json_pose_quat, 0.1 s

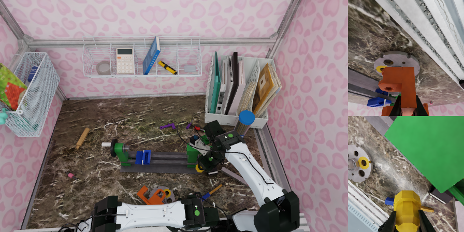R 225 -183 155, 2 29 -96, 61 -76 -22, 28. L 58 -40 112, 26 28 -92, -74 67 0, 14. Camera -88 -45 979, 57 -3 -82, -5 -100 0
{"right": {"position": [0.225, -0.183, 0.155], "rotation": [0.137, -0.937, -0.316, -0.058], "gripper": 0.028}, "left": {"position": [0.058, -0.040, 0.112], "rotation": [0.179, -0.396, 0.897, 0.077], "gripper": 0.014}}

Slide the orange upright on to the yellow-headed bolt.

{"right": {"rotation": [0.138, -0.937, -0.316, -0.059], "gripper": 0.000}, "left": {"position": [0.058, -0.039, 0.105], "rotation": [0.180, -0.397, 0.896, 0.080], "gripper": 0.000}}
